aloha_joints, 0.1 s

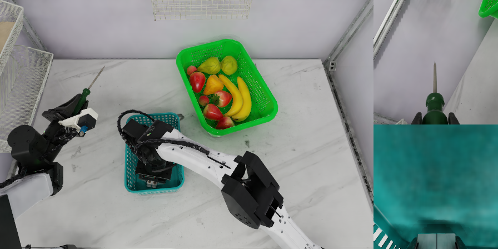R joints 55 142 122 -68 -14 63, 243 120 25, -19 17 -97, -15 -98 -14, 32. L joints 14 88 30 57 34 60, 414 309 211, 94 -35 -3, -20 -47 -86, 22. Camera 23 18 799, 48 0 -88, 0 -100 1
[0.251, 1.539, 0.520, 0.990, 0.599, 1.041, 0.24, 0.962, 2.471, 2.121, -1.183, -0.253, 1.101, 0.34]

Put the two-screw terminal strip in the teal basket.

[0.251, 1.538, 0.520, 0.990, 0.599, 1.041, 0.00, 0.959, 2.473, 2.125, -1.190, -0.249, 1.097, 0.00]
